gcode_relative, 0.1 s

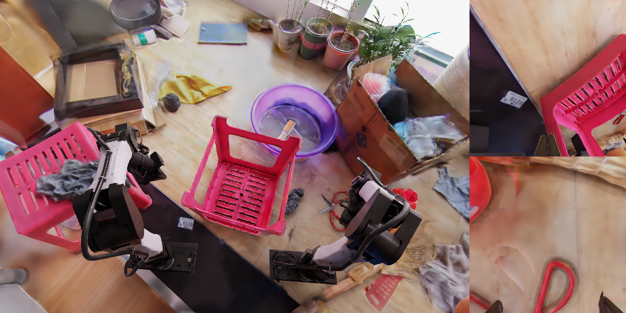R 182 -439 94, -24 -32 -92, -83 56 3, 74. L 260 272 200, 4 -38 -92, 61 -72 32, 0. Camera -25 16 1001, 43 1 -90, 7 -100 2

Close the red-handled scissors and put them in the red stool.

T1 G91 G1 X0.6 Y3.7 Z-0.9 A1.0 B-0.4 C-2.3 S74.7
